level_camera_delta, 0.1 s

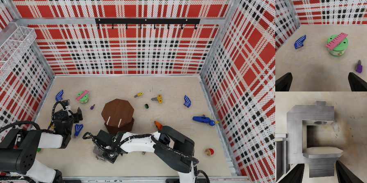R -138 853 282, -30 94 14, 41 0 91, 56. L -387 787 506, -21 33 92, 98 8 20, 91. Camera 876, 0 77 64, 100 -1 0

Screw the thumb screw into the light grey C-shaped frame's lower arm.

R496497503501500502499 L500500500
